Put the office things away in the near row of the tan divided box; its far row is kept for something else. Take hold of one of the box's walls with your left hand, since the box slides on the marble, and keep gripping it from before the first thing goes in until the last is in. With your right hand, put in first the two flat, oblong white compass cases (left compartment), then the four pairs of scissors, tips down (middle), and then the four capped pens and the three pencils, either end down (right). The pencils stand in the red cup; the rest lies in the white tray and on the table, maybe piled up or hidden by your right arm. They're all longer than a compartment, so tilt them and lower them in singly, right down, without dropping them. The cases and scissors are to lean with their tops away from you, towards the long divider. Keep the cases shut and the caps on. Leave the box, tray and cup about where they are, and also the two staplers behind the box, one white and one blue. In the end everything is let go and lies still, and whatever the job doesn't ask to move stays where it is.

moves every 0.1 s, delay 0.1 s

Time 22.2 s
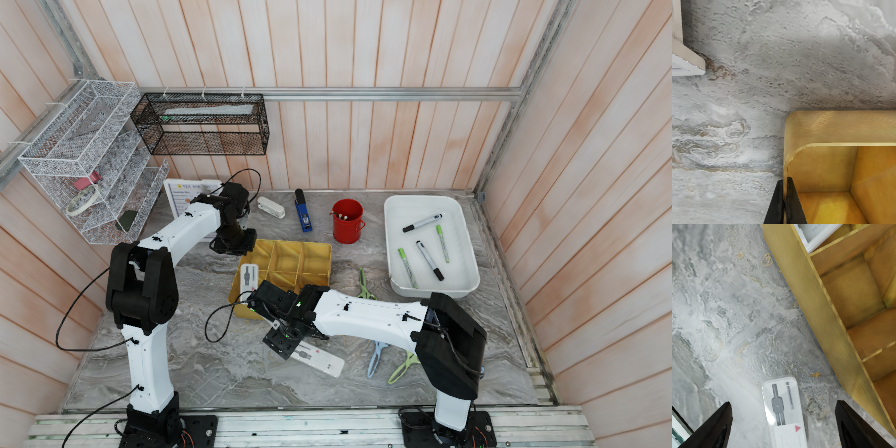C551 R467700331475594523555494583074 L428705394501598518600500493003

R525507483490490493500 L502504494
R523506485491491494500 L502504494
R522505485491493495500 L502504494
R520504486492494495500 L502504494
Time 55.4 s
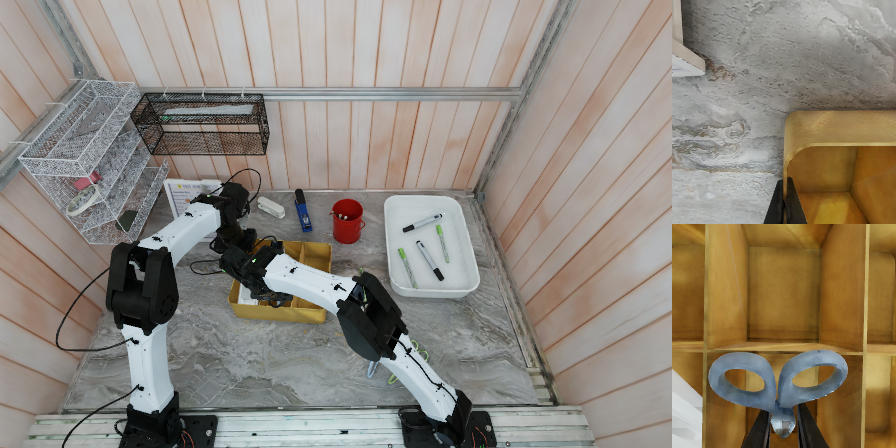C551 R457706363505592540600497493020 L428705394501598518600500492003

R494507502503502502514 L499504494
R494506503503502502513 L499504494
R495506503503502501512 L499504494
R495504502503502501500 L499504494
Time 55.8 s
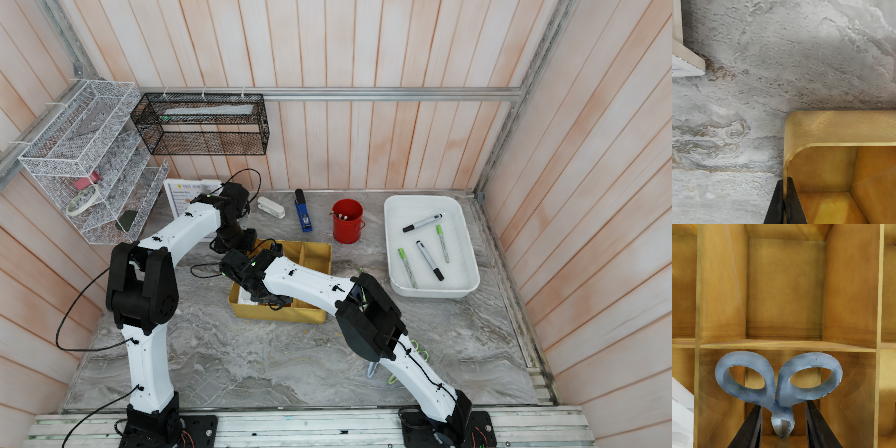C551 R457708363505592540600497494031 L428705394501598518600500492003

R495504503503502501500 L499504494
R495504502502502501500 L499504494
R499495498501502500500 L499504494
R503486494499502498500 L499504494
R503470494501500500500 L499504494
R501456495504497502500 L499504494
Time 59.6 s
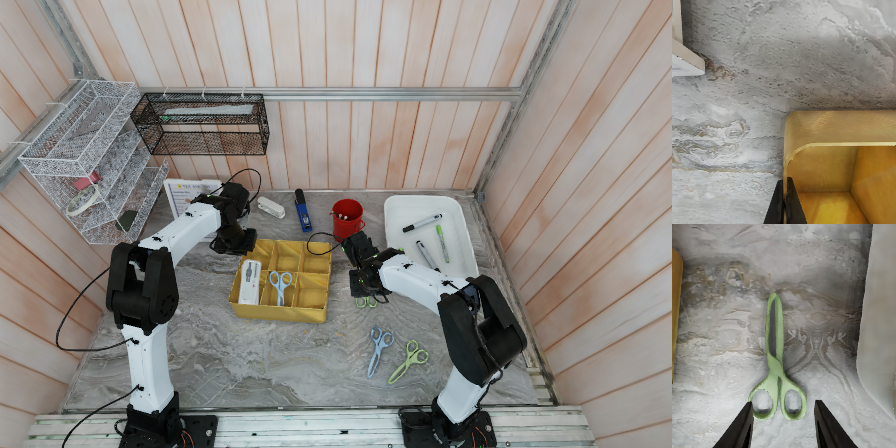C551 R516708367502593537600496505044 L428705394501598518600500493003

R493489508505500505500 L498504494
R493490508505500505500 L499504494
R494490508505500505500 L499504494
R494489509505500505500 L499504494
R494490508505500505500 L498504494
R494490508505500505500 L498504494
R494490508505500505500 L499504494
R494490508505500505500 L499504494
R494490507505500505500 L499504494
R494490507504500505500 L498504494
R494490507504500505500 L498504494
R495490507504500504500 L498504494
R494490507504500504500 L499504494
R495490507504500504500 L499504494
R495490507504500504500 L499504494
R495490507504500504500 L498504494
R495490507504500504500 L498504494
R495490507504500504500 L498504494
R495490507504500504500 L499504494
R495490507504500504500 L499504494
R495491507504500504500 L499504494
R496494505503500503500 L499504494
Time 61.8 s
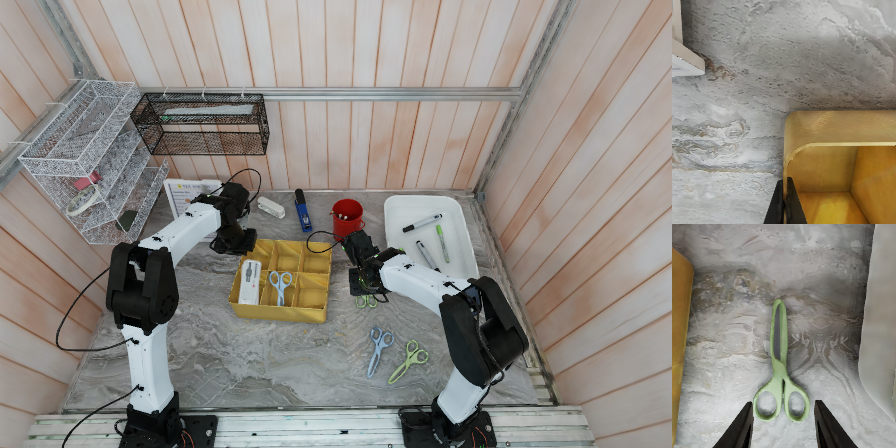C551 R515707368500592539600498506044 L428705394501598518600500493003

R498497504 L498504494
R498497504 L498504494
R499498503 L498504494
R499498503 L499504494
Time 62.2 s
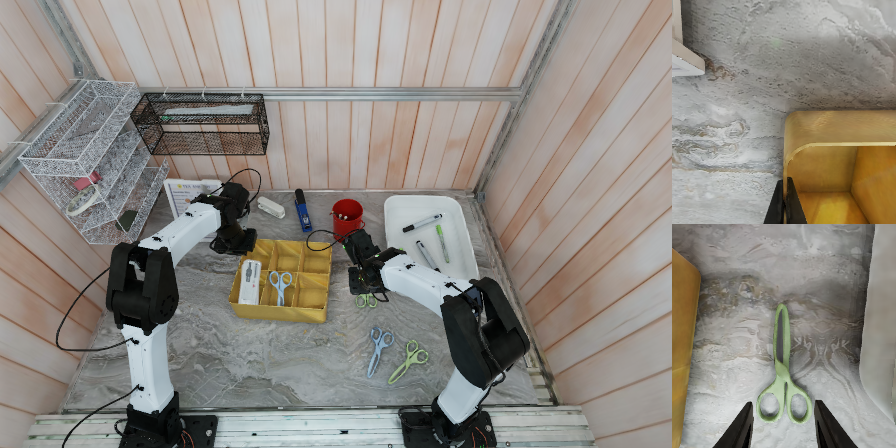C551 R515706369498592540600499506044 L428705394501598518600500493003

R499498503 L499504494
R496505508502498502500 L499504494
R493512513504496503500 L498504494
R494523514503496502500 L498504494
R497535512500496501500 L498504494
R499540507497498499500 L499504494
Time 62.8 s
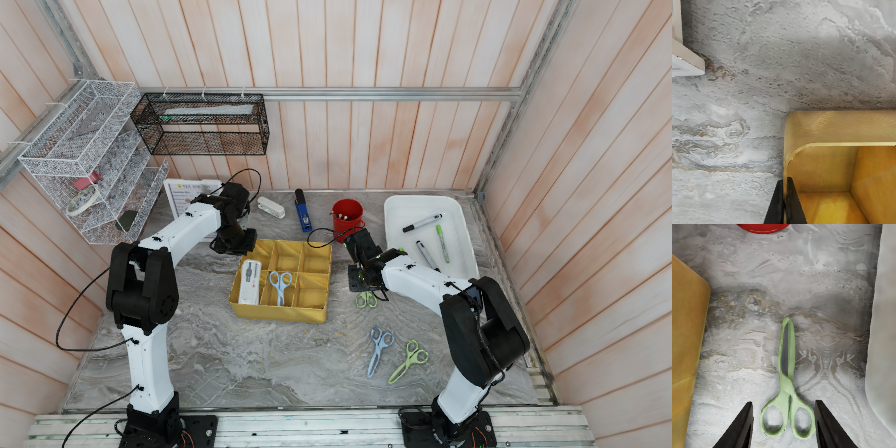C551 R514708372495590544600502508044 L428705394501598518600500493003

R500538504497498499500 L499504494
R500530501497499499500 L499504494
R501524499497499499500 L499504494
R501523497496499499500 L498504494
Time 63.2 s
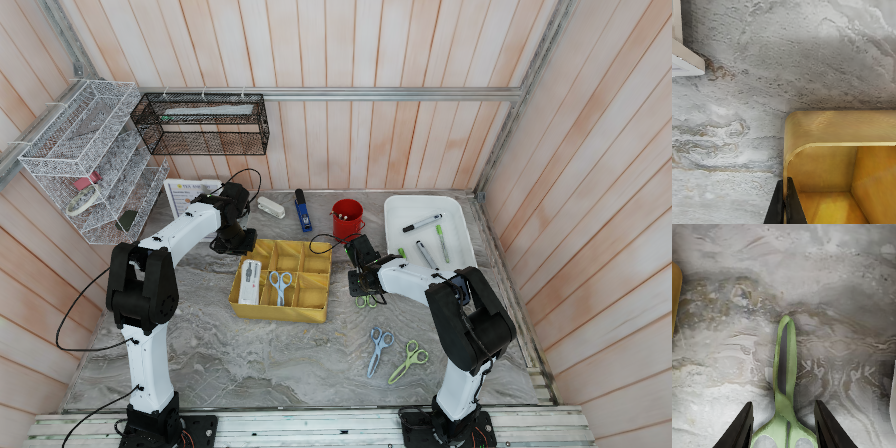C551 R514716373495591541600501510044 L428705394501598518600500493003

R503524495496500498500 L499504494
R503522495496500498460 L499504494
R503518495496500498460 L498504494
R502514497497500499477 L499504494
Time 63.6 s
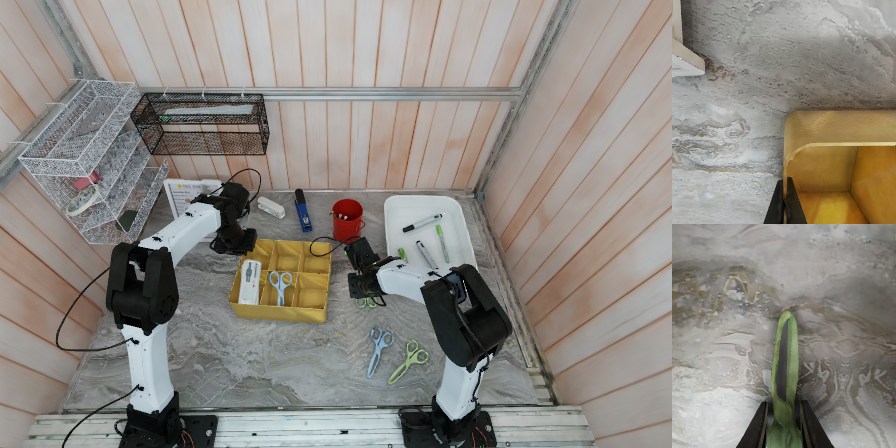C551 R514719372495591540599501510020 L428705394501598518600500493003

R502514497497500499484 L498504494
R502514497497500499484 L499504494
R502514497497500499484 L499504494
R504504493497500497490 L499504494
R505494490496500496490 L498504494
R503477490498494494490 L498504494
R502460491500488492490 L498504494
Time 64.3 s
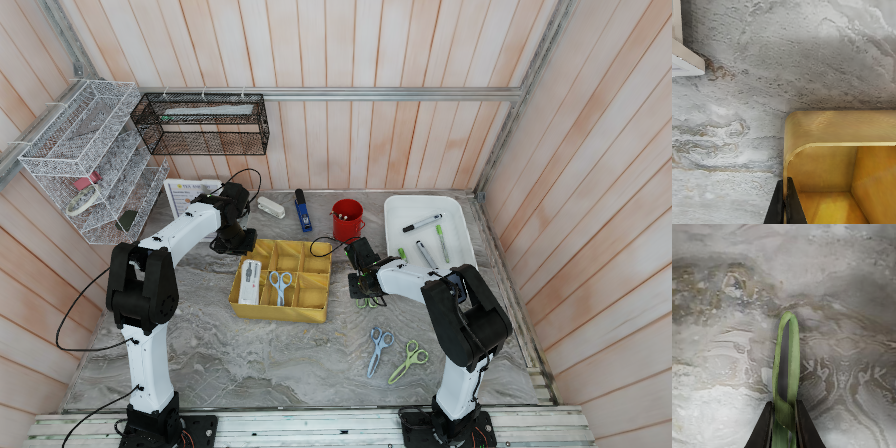C551 R516718371497593537599499511017 L428705394501598518600500493003

R497450496503482491490 L499504494
R493451496504477489490 L499504494
R493463493502475486490 L499504494
R494472490500474484490 L499504494
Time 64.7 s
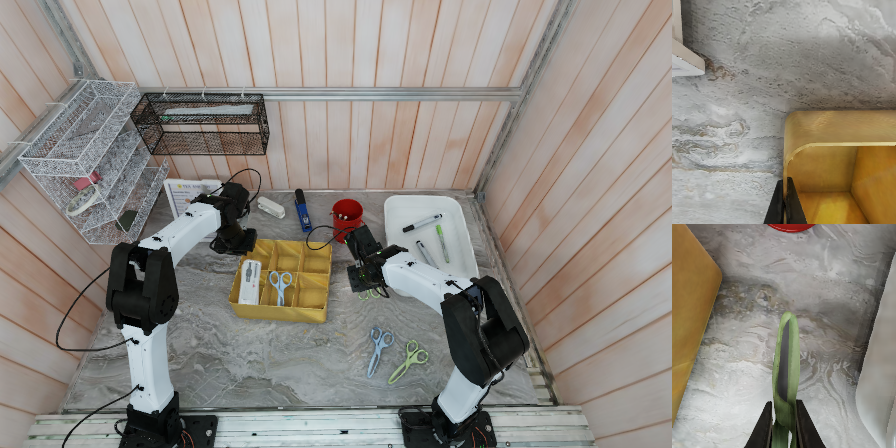C551 R514704371494591542596494527017 L428705394501598518600500493003

R494476491501474484490 L499504494
R492474493502474484490 L498504494
R490473494503474485490 L498504494
R489472496504474485490 L499504494
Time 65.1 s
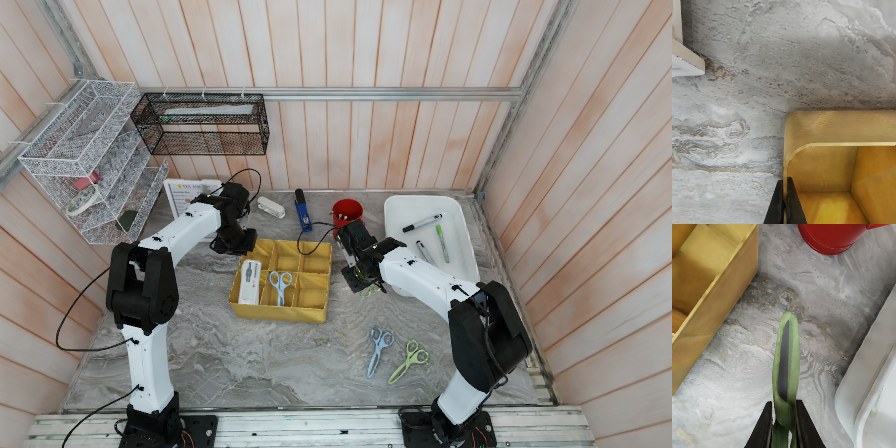C551 R511697369495591541585482550017 L428705394501598518600500493003

R488475496504474485490 L499504494
R488477496504474485490 L499504494
R487479497504474485490 L499504494
R486481497504475484490 L499504494
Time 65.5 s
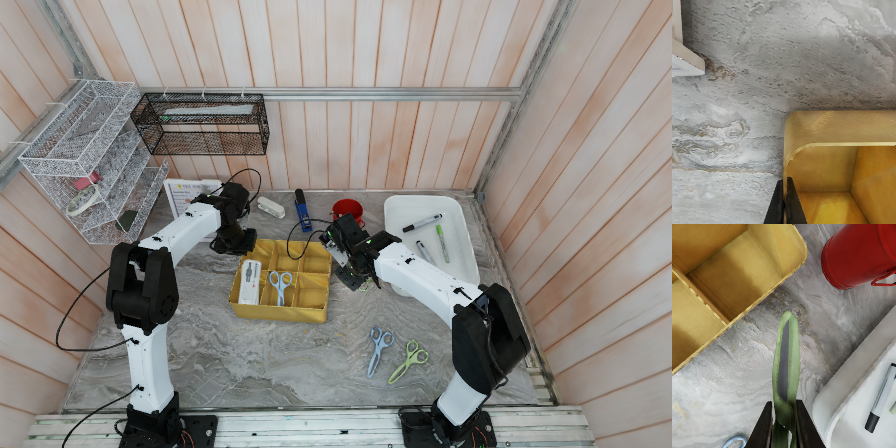C551 R506689369495590543566471569017 L428705394501598518600500493003

R485484498504475484490 L498504494
R484487498504475483490 L498504494
R483492498503475483490 L498504494
R483497498502475482490 L499504494
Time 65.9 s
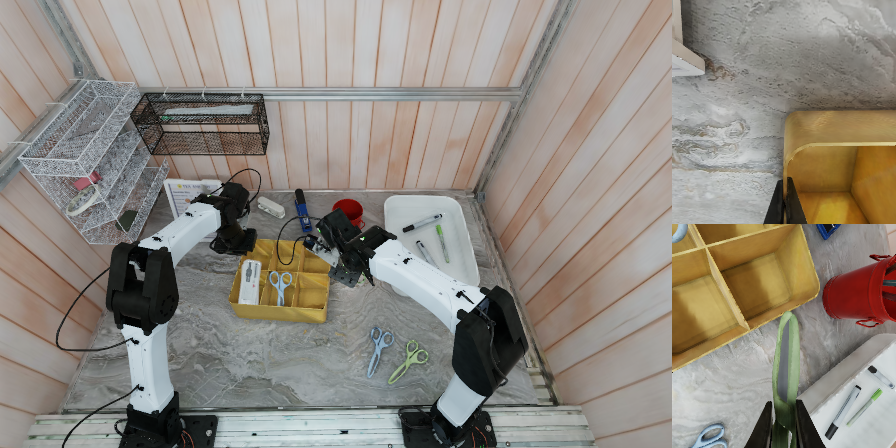C551 R501682368494588547543460581017 L428705394501598518600500493003

R482500498502475481490 L499504494
R481500498502475481490 L499504494
R480500498502475482490 L498504494
R480501499502475482490 L498504494
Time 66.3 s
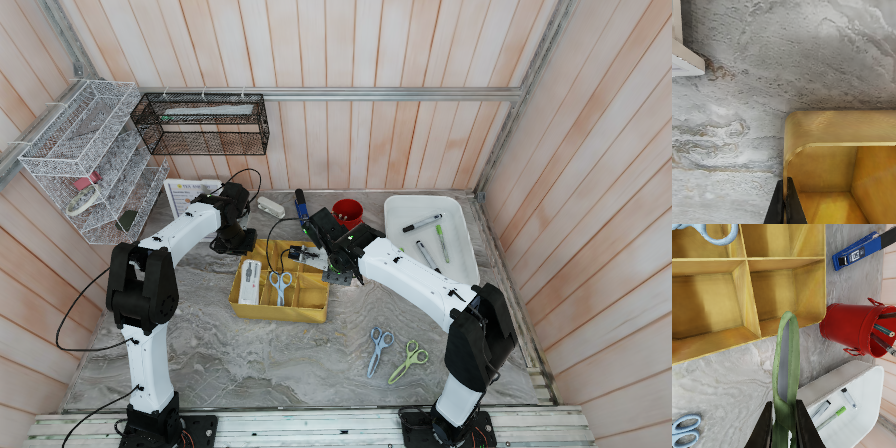C551 R496679368494587549516452587017 L428705394501598518600500493003

R480502498501475482490 L498504494
R479504498501475481490 L499504494
R478505497501475482490 L499504494
R478506496501474482490 L499504494
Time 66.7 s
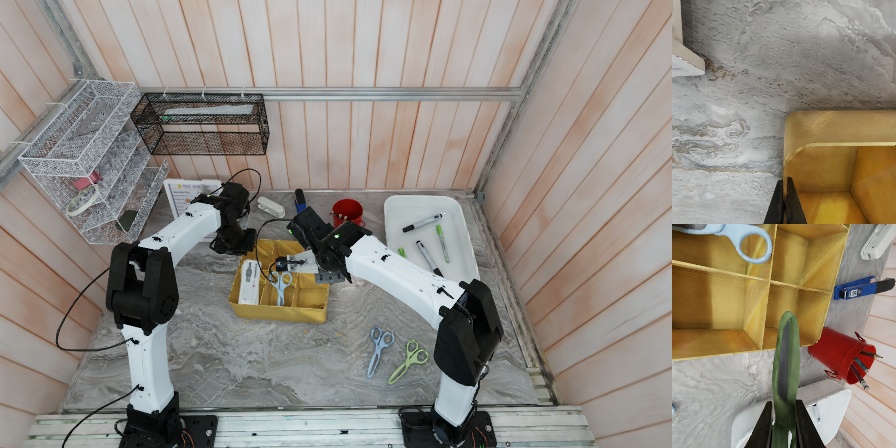C551 R489677368494586550487450586017 L428705394501598518600500493003

R479507496501474482490 L498504494
R478507496501474482490 L499504494
R477507496501474482490 L499504494
R477508495501474482490 L498504494
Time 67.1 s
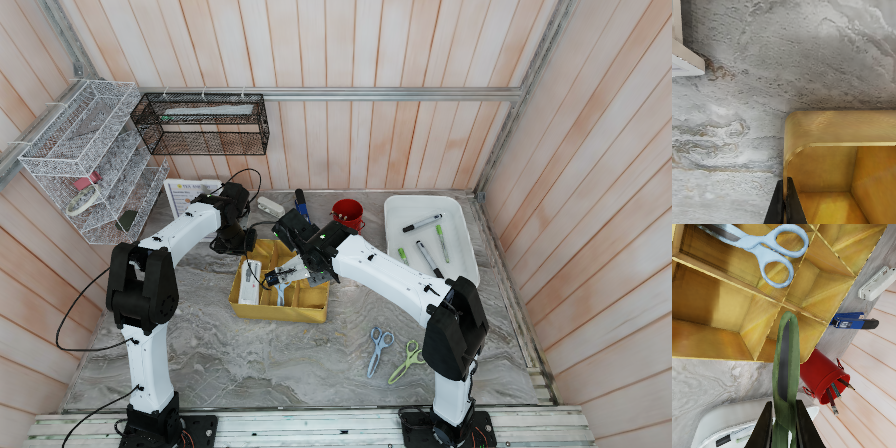C551 R482676367492586550460451578017 L428705394501598518600500493003

R477509494501474482490 L498504494
R478510494501475482490 L499504494
R477511494501475483490 L499504494
R477511494501475483490 L499504494
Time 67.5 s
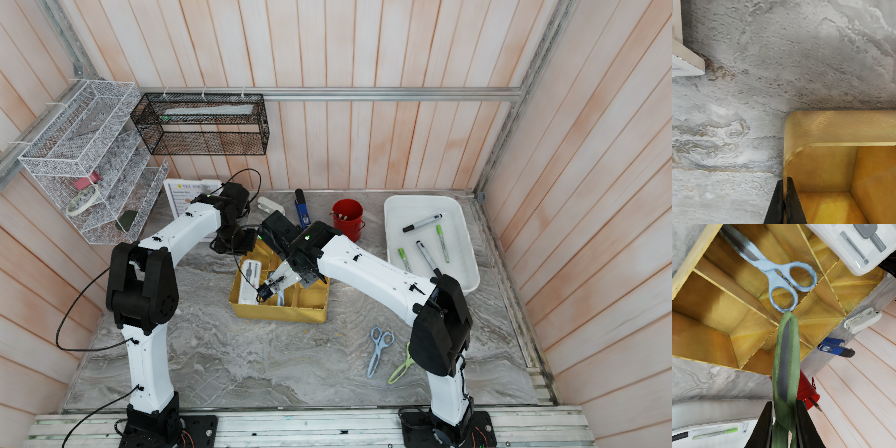C551 R474676366490586550433457561017 L428705394501598518600500493003

R478511495501475483490 L499504494
R477511495501475483490 L499504494
R479512495501476483490 L499504494
R482513495501479484490 L498504494
